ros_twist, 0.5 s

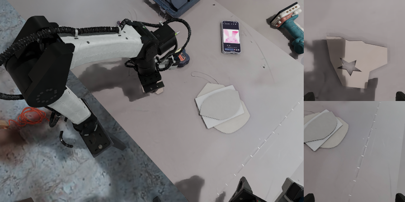R 294 -214 190, 66 32 -68, 44 -90 0, 93. L 274 241 56, 6 -3 -100, -24 -97 2, 93. Camera 112 -8 699, 18 26 -95, 82 -58 0

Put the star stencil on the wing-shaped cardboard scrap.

right_twist: {linear: {x: 0.000, y: 0.000, z: 0.000}, angular: {x: 0.00, y: 0.00, z: 0.00}}
right_gripper: {position: 0.094}
left_twist: {linear: {x: 0.000, y: 0.000, z: -0.001}, angular: {x: 0.01, y: -0.01, z: -0.01}}
left_gripper: {position: 0.094}
